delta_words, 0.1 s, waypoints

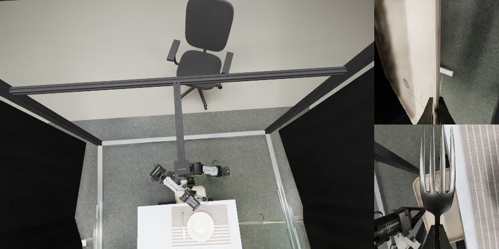R 66 1679 -35, 38 92 0, -12 5 -99, 6. L 32 1872 37, 4 71 -70, -13 70 70, 8. Camera 1758, 0 95 32, 100 0 0

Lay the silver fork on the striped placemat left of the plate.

R right 19 up 20 near 14 tipaway 4 cw 8 tipright 7 close 6 L right 13 up 9 near 46 tipnear 7 cw 2 tipright 5 close 7
